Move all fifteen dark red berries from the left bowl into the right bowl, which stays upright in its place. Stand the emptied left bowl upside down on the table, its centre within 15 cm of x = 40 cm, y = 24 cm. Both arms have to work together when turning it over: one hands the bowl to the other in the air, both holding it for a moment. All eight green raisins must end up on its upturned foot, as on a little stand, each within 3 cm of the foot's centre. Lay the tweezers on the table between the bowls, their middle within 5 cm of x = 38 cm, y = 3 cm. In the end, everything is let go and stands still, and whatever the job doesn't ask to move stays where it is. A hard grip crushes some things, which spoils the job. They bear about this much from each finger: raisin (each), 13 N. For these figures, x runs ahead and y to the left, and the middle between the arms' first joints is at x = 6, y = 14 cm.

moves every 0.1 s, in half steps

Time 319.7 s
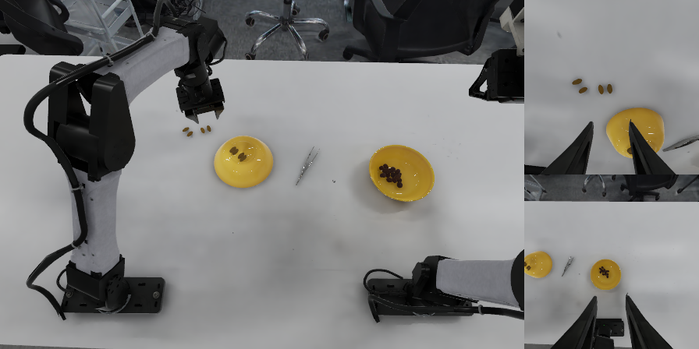C562 R589600343499588547600501501034 L463662375500600503595498532043

L475516531500468500500
L482516523500480500500
L489514518500488500500
L489520518500490500500
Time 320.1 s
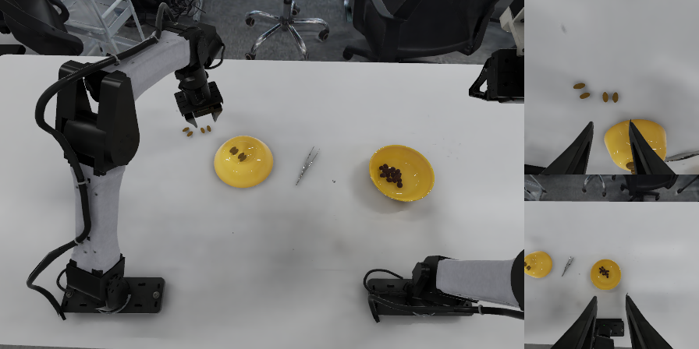C562 R589600343499588547600501501034 L461666376499600500592501540043

L490520520501492502500
L489514518501492502500
L488510517501494502500
L489510518503494500500
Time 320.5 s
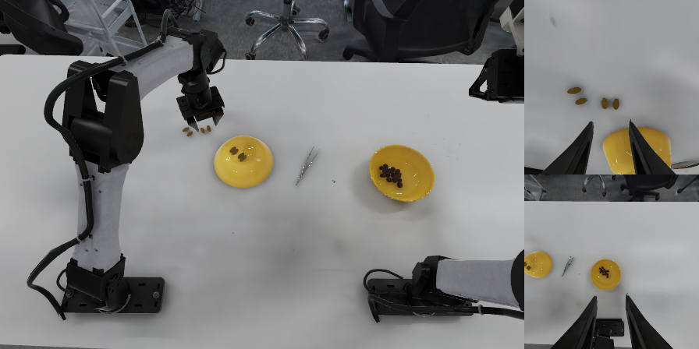C562 R589600343499588547600501501034 L461671376499600498591502541043

L490508520503494500500
L488510517503494500500
L486508515503494500500
L486500515503494500500
